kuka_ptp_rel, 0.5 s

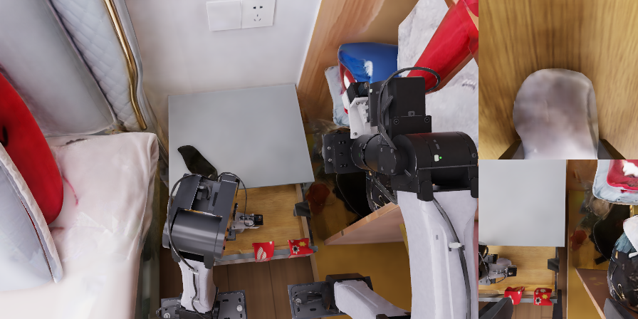R joints -2 74 96 -84 -1 -2, 269 -165 310, 46 1 -89, 1 -100 -1, 74. L joints -17 116 36 -10 0 76, 226 98 -109, 0 1 -100, -100 6 0, 58. Camera 44 54 844, 39 -2 -92, -10 -99 -2

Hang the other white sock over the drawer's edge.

R: GRIP(75.3)
L: PTP_REL {A1 -0.07, A2 -2.77, A3 -0.02, A4 -2.59, A5 -0.01, A6 -0.14}
L: GRIP(50.4)
